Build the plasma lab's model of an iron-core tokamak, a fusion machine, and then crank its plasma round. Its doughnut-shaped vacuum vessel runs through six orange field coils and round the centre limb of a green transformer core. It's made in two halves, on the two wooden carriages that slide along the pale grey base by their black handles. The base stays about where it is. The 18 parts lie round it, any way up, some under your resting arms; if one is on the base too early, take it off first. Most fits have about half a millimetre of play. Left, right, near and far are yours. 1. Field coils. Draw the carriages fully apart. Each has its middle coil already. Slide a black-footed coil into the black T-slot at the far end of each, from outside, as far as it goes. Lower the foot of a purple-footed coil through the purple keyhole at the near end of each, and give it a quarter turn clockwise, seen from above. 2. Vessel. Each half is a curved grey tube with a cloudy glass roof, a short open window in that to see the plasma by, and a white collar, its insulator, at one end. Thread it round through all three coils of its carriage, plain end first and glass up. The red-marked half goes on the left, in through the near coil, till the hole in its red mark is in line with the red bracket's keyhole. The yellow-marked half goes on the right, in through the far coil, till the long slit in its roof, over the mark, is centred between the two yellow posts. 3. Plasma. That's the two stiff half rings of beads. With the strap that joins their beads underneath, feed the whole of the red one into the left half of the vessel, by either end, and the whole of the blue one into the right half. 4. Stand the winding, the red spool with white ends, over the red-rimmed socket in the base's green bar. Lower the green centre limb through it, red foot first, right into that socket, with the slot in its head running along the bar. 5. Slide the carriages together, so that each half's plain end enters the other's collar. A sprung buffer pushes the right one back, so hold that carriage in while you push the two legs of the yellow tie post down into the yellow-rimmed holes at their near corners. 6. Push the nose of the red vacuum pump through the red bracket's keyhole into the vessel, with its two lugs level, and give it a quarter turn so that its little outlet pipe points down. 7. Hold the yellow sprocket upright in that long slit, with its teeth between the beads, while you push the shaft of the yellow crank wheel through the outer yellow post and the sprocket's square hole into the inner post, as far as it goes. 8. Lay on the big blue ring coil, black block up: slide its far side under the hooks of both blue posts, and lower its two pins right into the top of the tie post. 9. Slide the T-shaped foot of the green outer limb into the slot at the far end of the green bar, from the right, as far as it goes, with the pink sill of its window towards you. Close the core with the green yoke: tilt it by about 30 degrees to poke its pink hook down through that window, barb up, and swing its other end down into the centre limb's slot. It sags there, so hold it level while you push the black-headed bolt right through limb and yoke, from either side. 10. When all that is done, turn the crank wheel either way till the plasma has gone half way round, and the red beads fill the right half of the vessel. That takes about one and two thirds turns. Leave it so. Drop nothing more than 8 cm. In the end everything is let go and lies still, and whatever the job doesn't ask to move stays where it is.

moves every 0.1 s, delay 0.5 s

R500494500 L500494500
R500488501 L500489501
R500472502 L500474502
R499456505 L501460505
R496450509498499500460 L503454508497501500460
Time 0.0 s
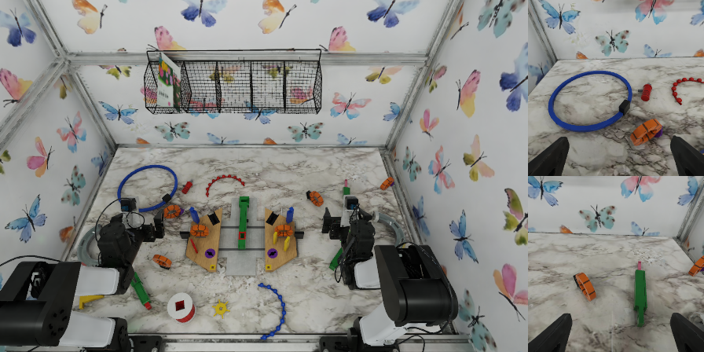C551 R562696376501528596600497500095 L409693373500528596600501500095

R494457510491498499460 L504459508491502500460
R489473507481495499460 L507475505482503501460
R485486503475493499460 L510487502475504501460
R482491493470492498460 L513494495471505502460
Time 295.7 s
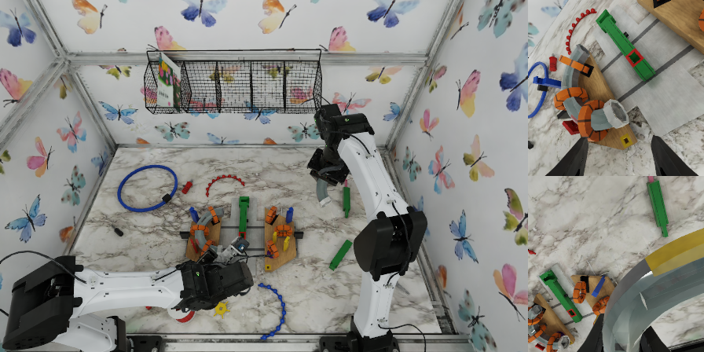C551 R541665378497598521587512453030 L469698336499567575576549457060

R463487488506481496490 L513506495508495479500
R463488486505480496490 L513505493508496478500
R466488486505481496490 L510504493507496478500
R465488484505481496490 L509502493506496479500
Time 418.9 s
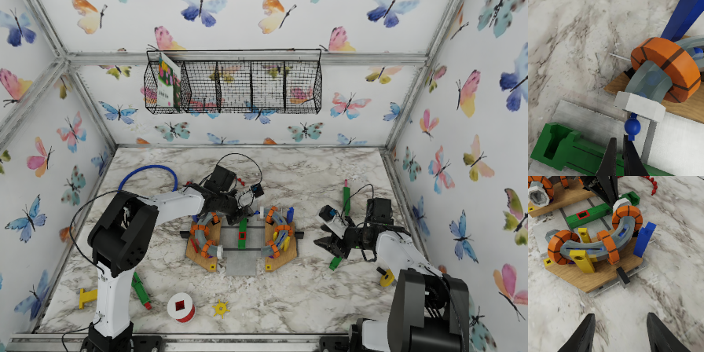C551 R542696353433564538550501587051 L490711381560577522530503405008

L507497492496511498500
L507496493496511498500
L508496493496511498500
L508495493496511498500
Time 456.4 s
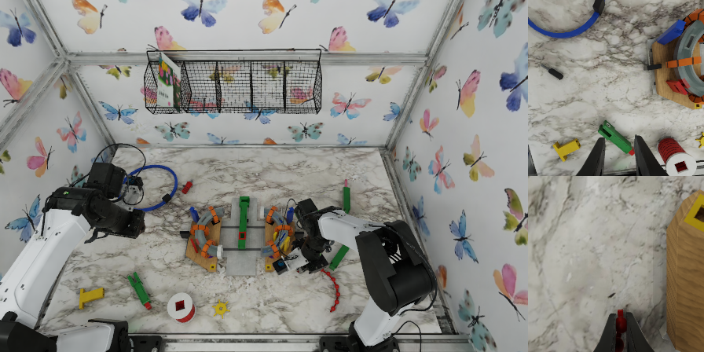C551 R529717336481597485456505590012 L417676346503595530599502486029

R500453506499517489490 L531518502510488508500
R500455503498517489490 L532517500512489507500
R502456500498517488490 L532516498514490507500
R503457499498518488490 L532515495515490506500
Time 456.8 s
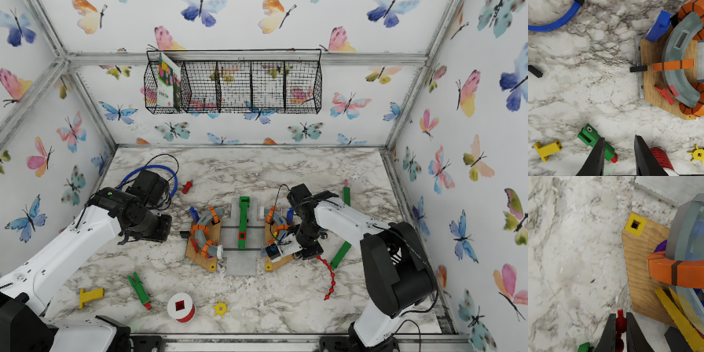C551 R525704343484598491464503593012 L431684346493596528599509491029

R500463501499517490490 L531514493517491504500
R498470503500516492490 L531513491519491503500
R496476505500516494490 L530513489519492502500
R490487512501514497490 L529514488520493500500
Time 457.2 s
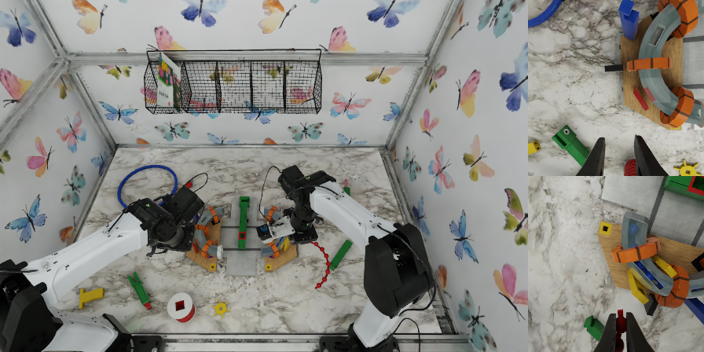C551 R522691347490599494477503597012 L441690343487594533599515495029

R483495519502513500490 L527516487521494498500
R479502523502512502490 L526517485521495497500
R474507527503511504490 L524517484521496495500
R469509531504511507490 L524518483521497493500
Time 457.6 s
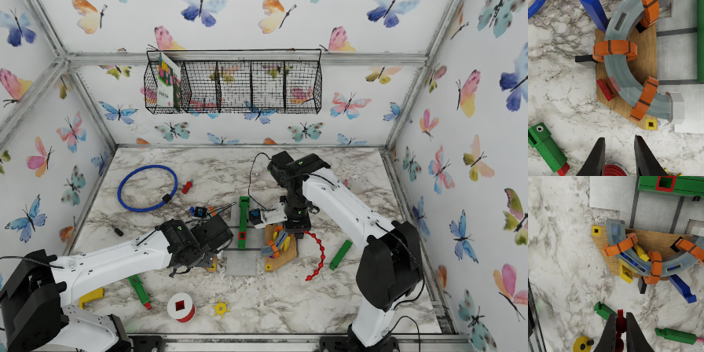C551 R520680349496600497492503600012 L453695337484589543598519499029

R466509533505510509490 L521519483521497492500
R463510534505510510490 L519517483520498491500
R461510534505509511490 L516514484519498490500
R460511533505509512490 L514512484518499489500
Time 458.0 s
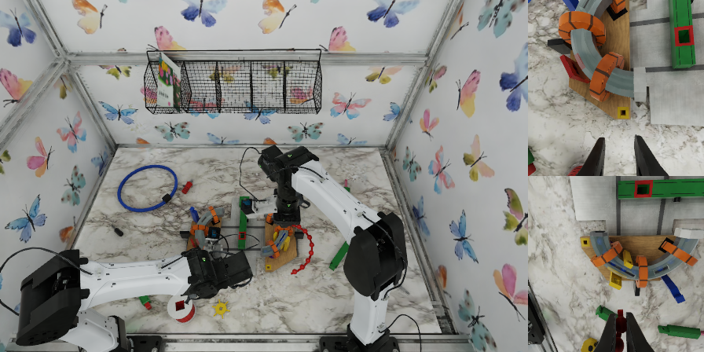C551 R514681355497600496505504600012 L464703329486581556599516501029

R460512532505509512490 L510507489516499491500
R460512532504509512490 L507504493514499493500
R459512532504509512490 L505501496512499494500
R459513531504509513490 L502499499510500496500
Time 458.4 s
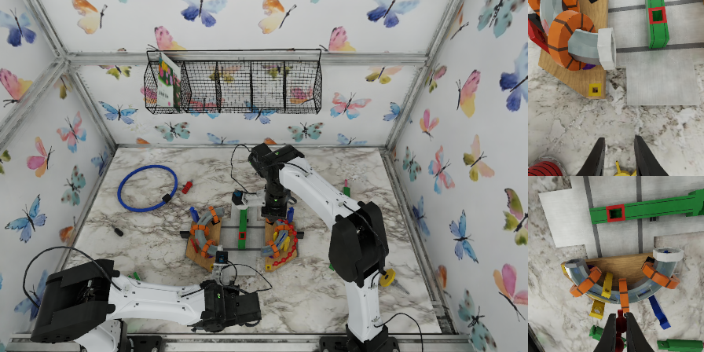C551 R505687363492600499514502599012 L470711320493574567600509501029

R461513528504508512490 L500499502509500499500
R469507522504506510490 L499498504508500501500
R475502518504504509490 L499497504507500501500
R480499515504503508490 L499497503506500502500
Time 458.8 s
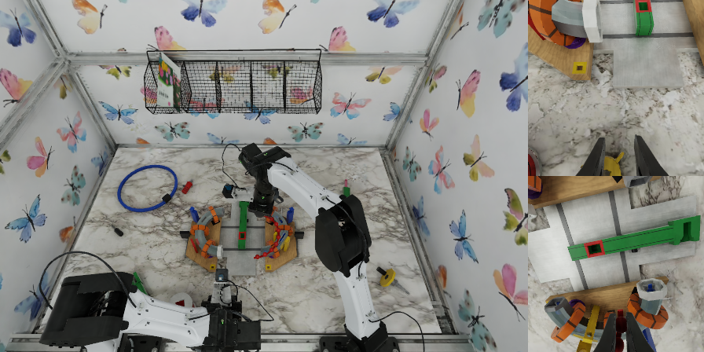C551 R497694370486599501522502598012 L473714316499569572600501501029

R484500513504502507490 L498497503506500502500
R487504511503501506490 L498498503505500502500
R488507508503501505490 L498498502504500502500
R489510506502500504490 L499498501
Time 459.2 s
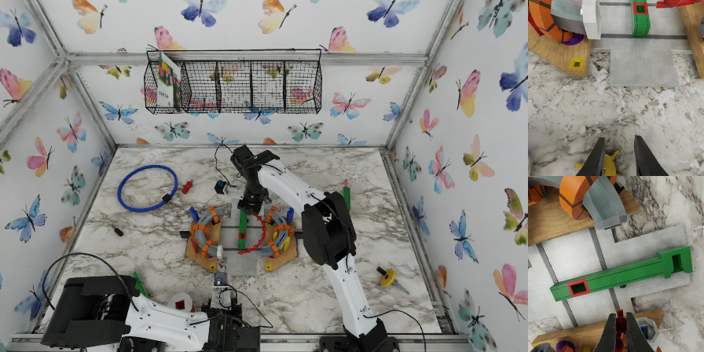C551 R488702376480598503529503596012 L474714315501567574600497502029

R490511504501500503490
R488507505501500503490
R487504504501500503490
R486503504501500503490
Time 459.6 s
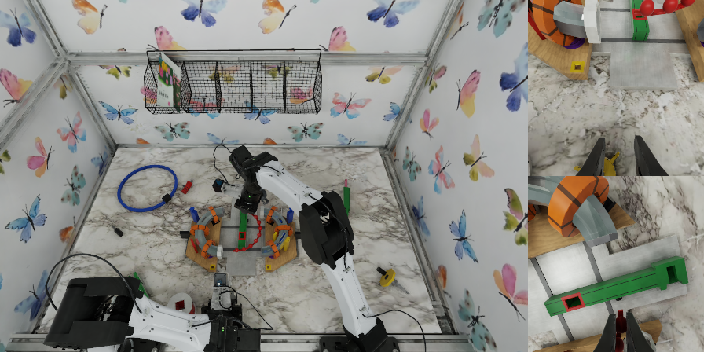C551 R486703378476597506531502595012 L474714316500564577600497502029

R486499505502500503490
R486496506503500504490
R485493508503500504490
R487492508503500504490
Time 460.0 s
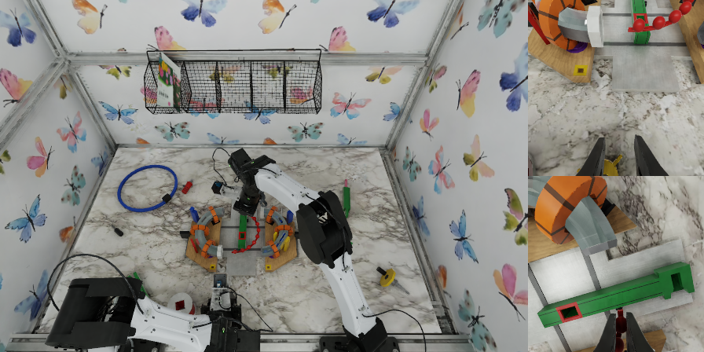C551 R484706378477597505531502595012 L473714316499562578600499502029

R489492508503500504490
R493494506502500503490
R493494506502500503490
R493494506502500503490
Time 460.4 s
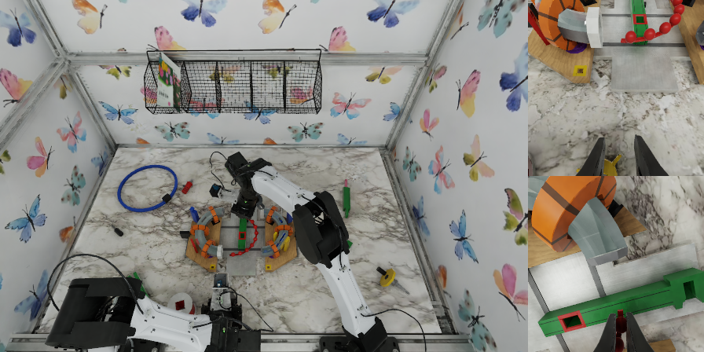C551 R483708377477597504531503595012 L474713316499562578600499502029

R493494506502500503490
R494495505502500503490
R496497503
R497498502
R498499501
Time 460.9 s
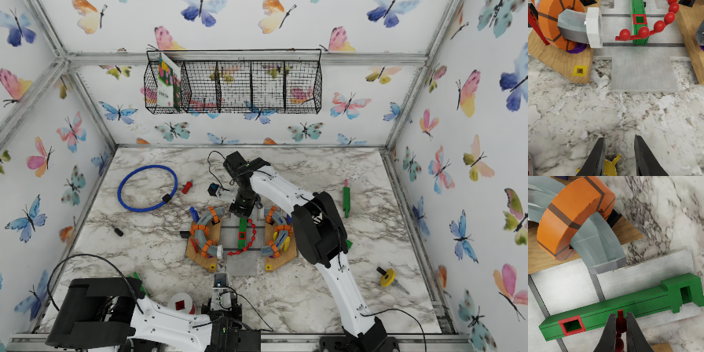C551 R481708378476597505531502595012 L474713316500562578600499502029

hold
hold
hold
hold
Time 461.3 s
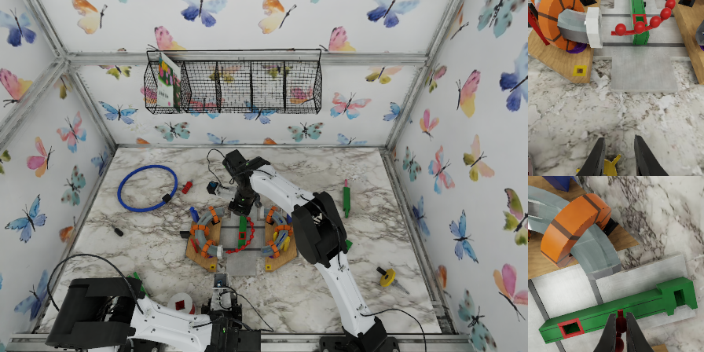C551 R480707379474596507531502595012 L474713316500562578600499502029

hold
R498501498499500499490
R496503497498501498490
R495504497497501498490
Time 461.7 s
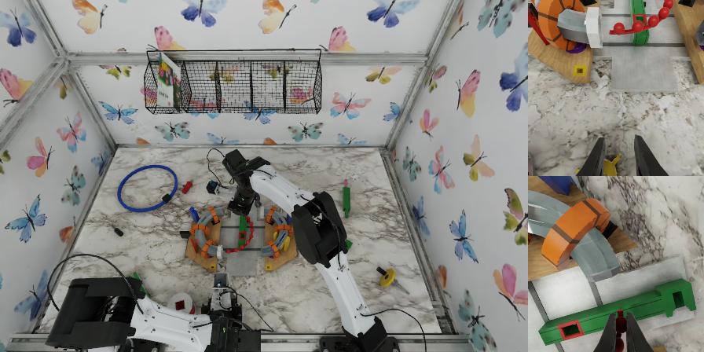C551 R480707379474596507531501595012 L474713316499562578600499502029

R495505496497501498490
R496505495497501497490
R499503496498501498490
R498502497
R498502497
R499502498
R497502497
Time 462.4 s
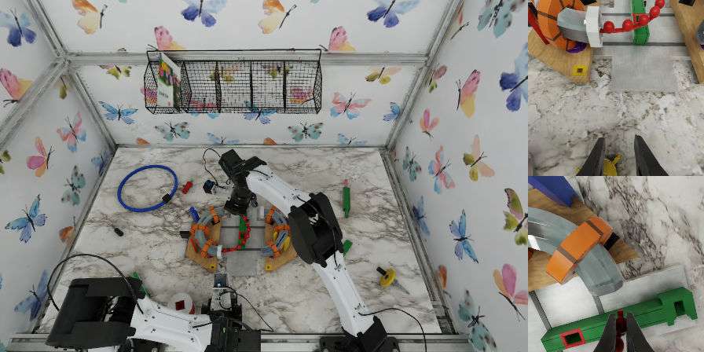C551 R477707380473596507531502595012 L474714316499563578600499502029

R497503497498500497490
R498502497498500497490
R504503496498504497490
R509503496498508498490
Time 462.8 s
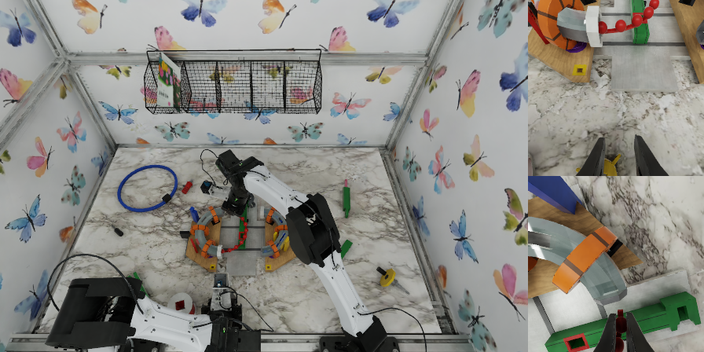C551 R475707379473596507531502595012 L474714316499563578600499502029

R512503496499511498490
R513499497500513498490
R512495497501513498490
R500500500500500500490
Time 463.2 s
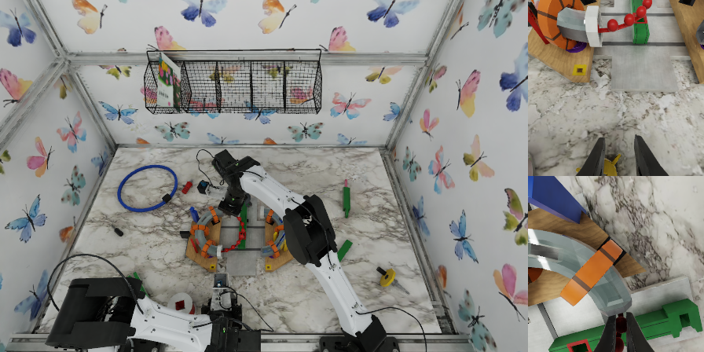C551 R472707379473596506531503595012 L474714316499563578600499502029

R500500500500500500490
hold
R501501498
R501501498
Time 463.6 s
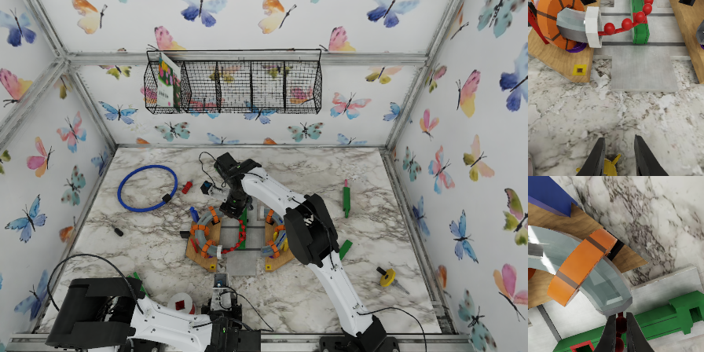C551 R475709378475597506541505591012 L474714316499563578600499502029

R501501499502496498490
R500500499504493497490
R500500499504492498490
R501500500504493498490
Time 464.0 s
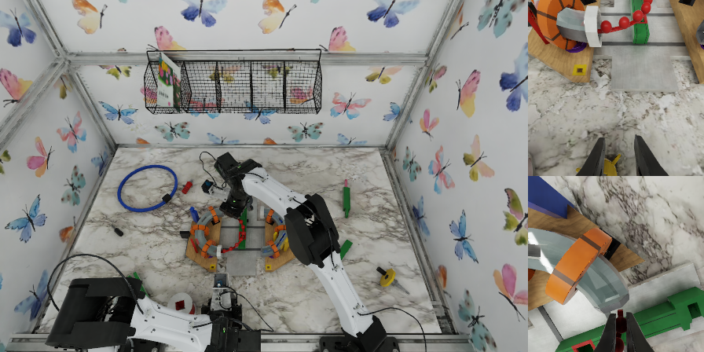C551 R474709378474596506542505591012 L474714316499563578600499502029

R502501500503494497490
R503501500502494497490
R503501500502494497490
R503501500502493497490
R504502500501495497490
R504502499501496496490
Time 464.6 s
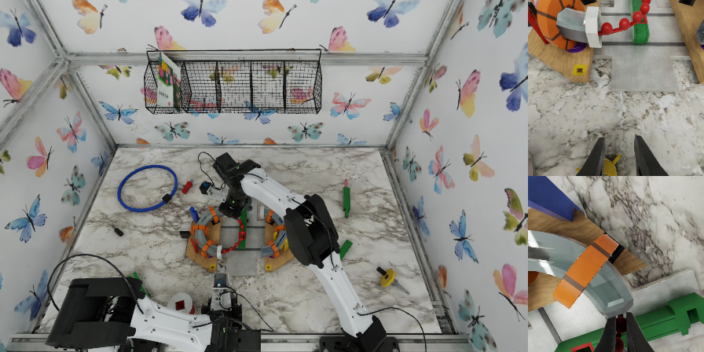C551 R473708378473596507538503593012 L474714316499563578600499502029

R504503499500497496490
R504503499500498497490
R504503499500498497490
R505503499
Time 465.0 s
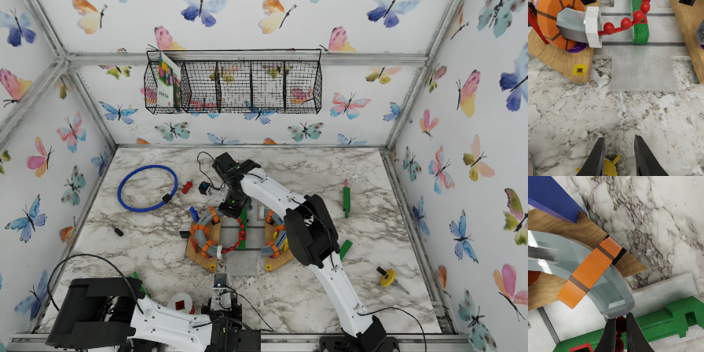C551 R473708378473596508534502594012 L474714316499563578600499502029

R504503499
R503502500
R502502500
R502502500
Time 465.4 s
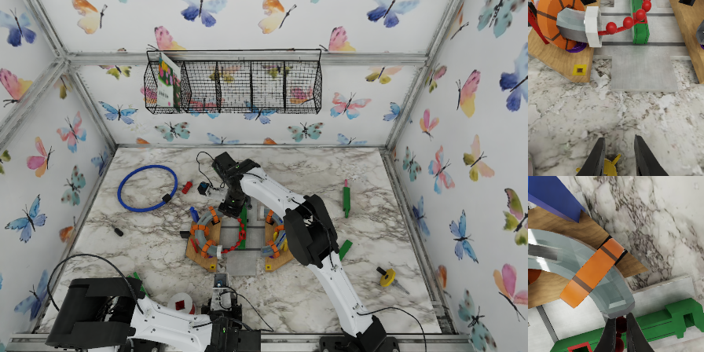C551 R473708378473596507532502595012 L474714316499563578600499502029

R501502500
hold
hold
hold
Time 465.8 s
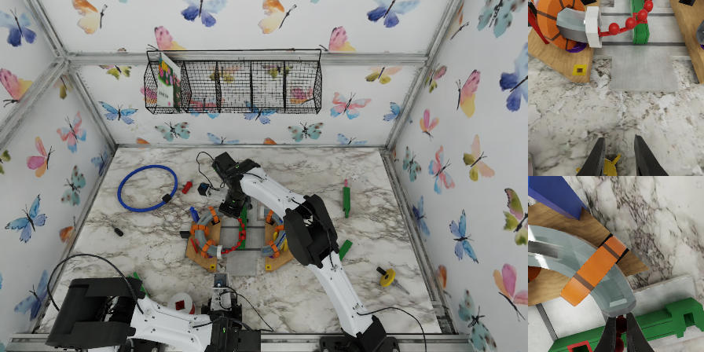C551 R473708378474596507531502595012 L474714316499563578600499502029

hold
R501501499500502500490
R502501498500503500490
R503501498500505500490
R505500498500506500490
R505497499500507500490
R505494500500508500490
R505493500500508501490
R505494500501509501490
R505494499501509502490
R500500500500500500490
R500500500500500500490
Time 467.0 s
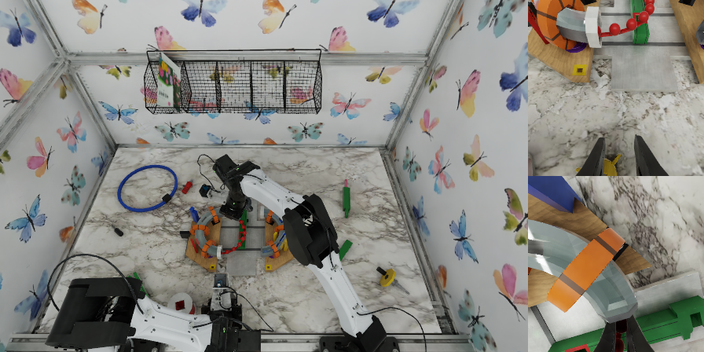C551 R474710378476597507534502594012 L474714316499563578600499502029

hold
hold
hold
R498489502505504504490
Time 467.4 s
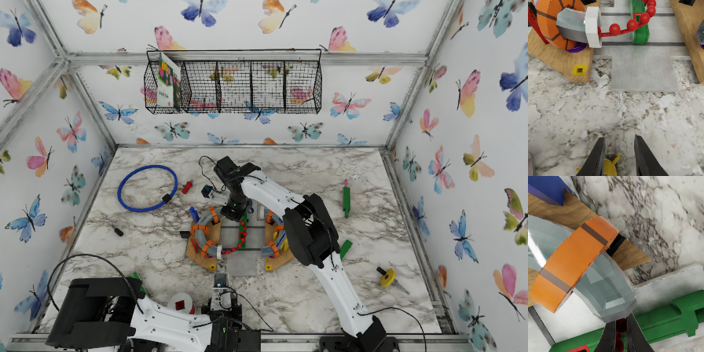C551 R476712377477597507538502592012 L474714316499563578600499502029

R497480503511507507490
R496479504510505507490
R493477506509501506490
R489480507506497506490
R489481507505496506490
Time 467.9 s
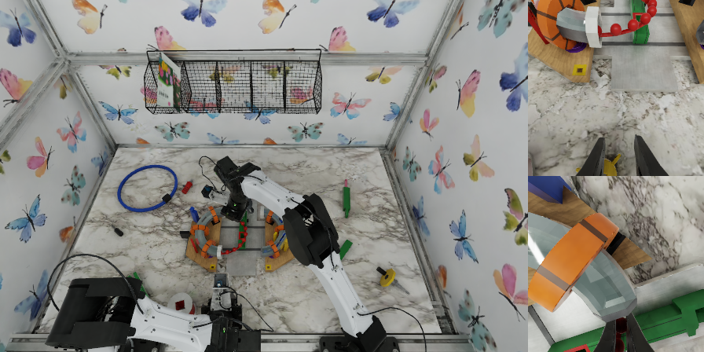C551 R476712377477597507538502593012 L474714316500563578600499502029

R488481507505494506490
R488482507505494505490
R489483506504496505490
R490485505503497505490
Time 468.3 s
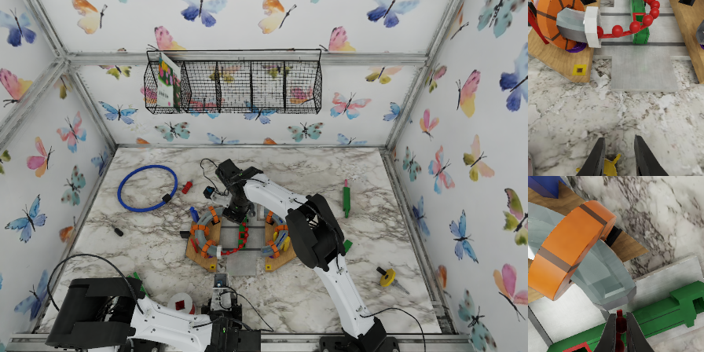C551 R477711377477597512540498592012 L474714316500563578600499502029

R492488503501499505490
R493489503501499505490
R493490503501500505490
R493491502501500504490
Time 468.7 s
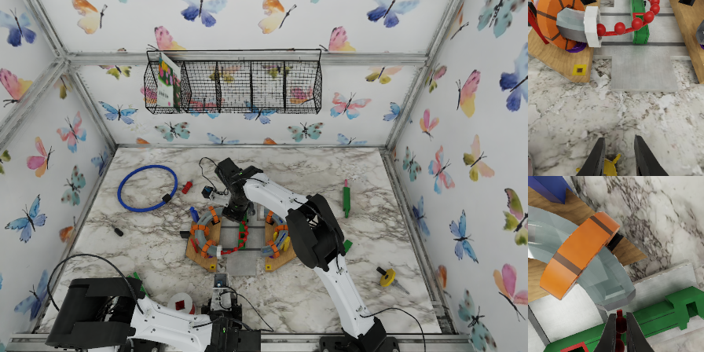C551 R476710378476596514535495594012 L474714316500563578600499502029

R494492502501500504490
R495492502501500504490
R496494501500500503490
R497494501
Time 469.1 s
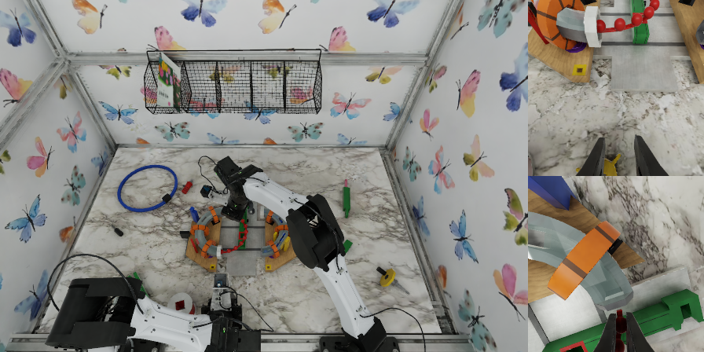C551 R475709378475596514534495594012 L474714316500563578600499502029

R497495502
R498495502
R498496502
R500497502
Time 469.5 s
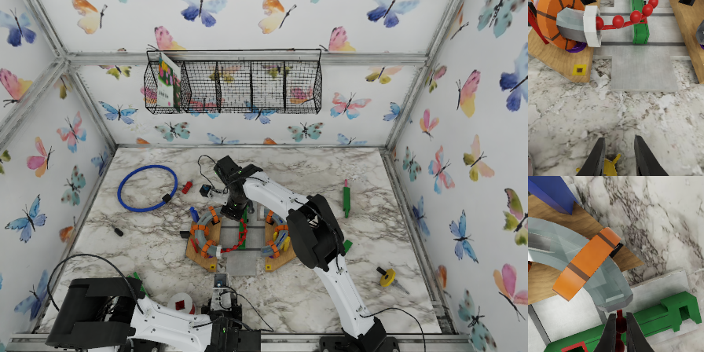C551 R474708379474595514533495594012 L474714316500563578600499502029

R500498501
R500498501
R500498501
R500498501
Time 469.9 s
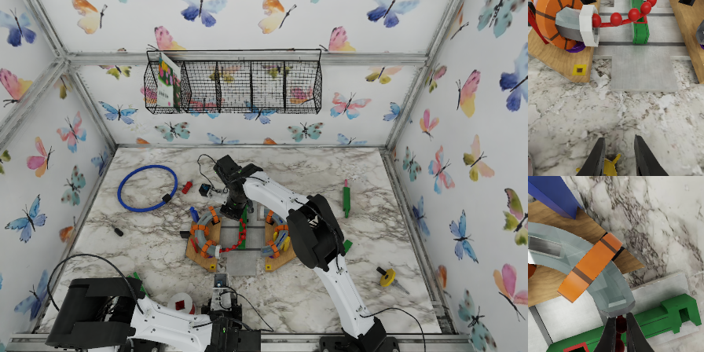C551 R474708379472595514533496594012 L474714316500563578600499502029

R500498501
hold
R499498500
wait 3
R501499499500502500490
R502499498500504500490
R503498498500505500490
R504497499501507500490
R505497500501507500490
R506497501501507500490
R506497501501507500490
R506498501502508500490
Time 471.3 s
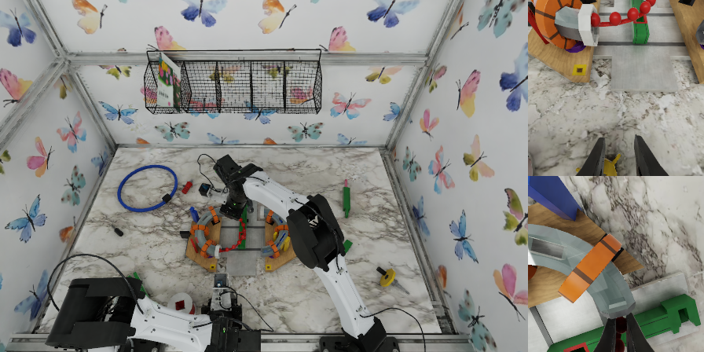C551 R474708379472595514534496594012 L474714316500563578600499502029

R507498500502508500490
R507499499502508499490
R507498498502507499490
R507498497502507499490
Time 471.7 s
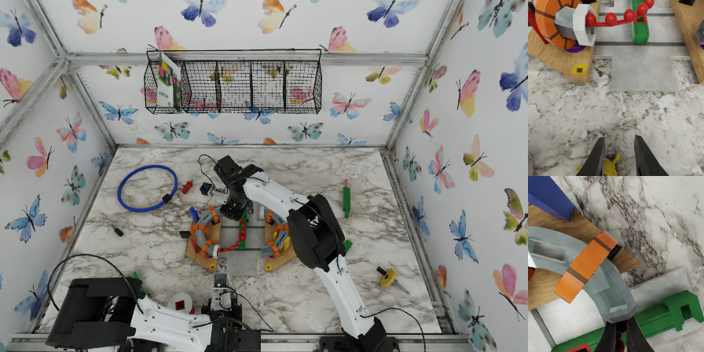C551 R474708378472595514539497592012 L474714316500563578600499502029

R507496497502507499490
R506495497502507498490
R506494498502507498490
R505494499502507499490
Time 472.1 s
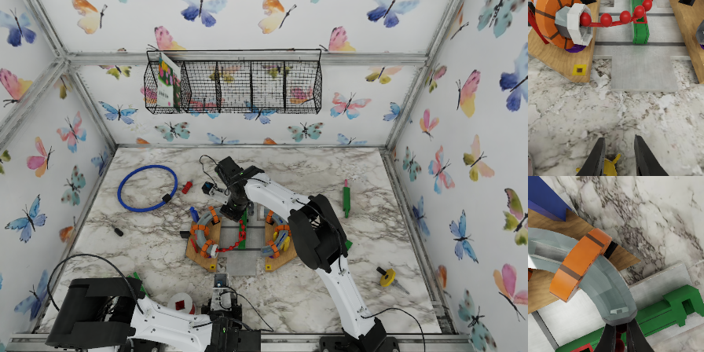C551 R475708378472595516545498589012 L474714316500563578600499502029

R506494499502507499490
R507495500502507499490
R506495500503508499490
R506496500503508499490
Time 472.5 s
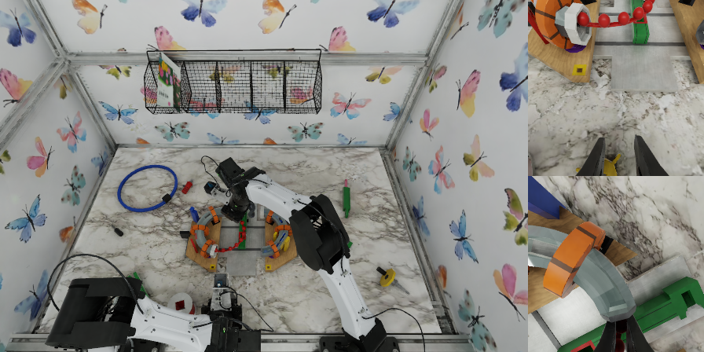C551 R476708378473595517549498587012 L474714316500563578600499502029

R505497499503508499490
R504497498504507499490
R504496497504507499490
R503496497504507499490
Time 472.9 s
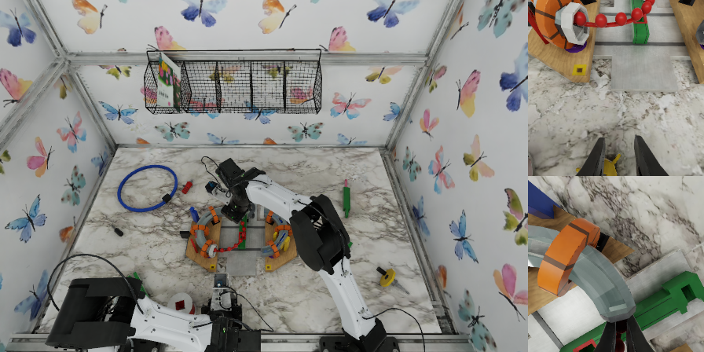C551 R477708377475595518554498584012 L474714316500563578600499502029

R502495497503507500490
R502495498503507500490
R501494499503507500490
R501494500503507500490
